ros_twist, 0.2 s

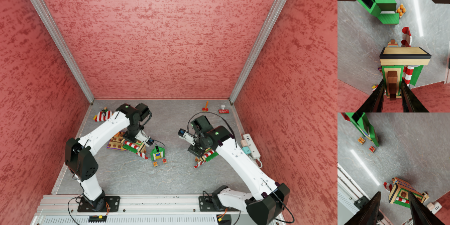R 222 -176 194, 29 18 -94, 84 -51 16, 56. L 284 137 162, 5 9 -99, -89 45 0, 31. Camera -122 -36 893, 63 -1 -77, -1 -100 1

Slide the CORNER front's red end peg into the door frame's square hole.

right_twist: {linear: {x: 0.000, y: 0.000, z: 0.000}, angular: {x: 0.00, y: 0.00, z: 0.00}}
right_gripper: {position: 0.056}
left_twist: {linear: {x: -0.010, y: -0.014, z: -0.024}, angular: {x: 0.00, y: 0.00, z: 0.00}}
left_gripper: {position: 0.017}
